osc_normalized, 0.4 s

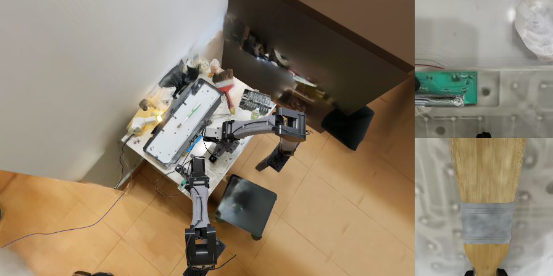R 235 -153 26, -1 -1 -100, 100 0 -1, 18. L 238 72 25, 15 -1 -99, 0 -100 1, 0. Camera 137 115 1277, 15 -19 -97, -79 -61 0

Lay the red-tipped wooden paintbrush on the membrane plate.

[-0.006, -0.008, -0.010, -0.007, 0.012, 0.002, 0.14, 0.001, -0.001, 0.001, 0.000, 0.000, 0.000, 1.00]
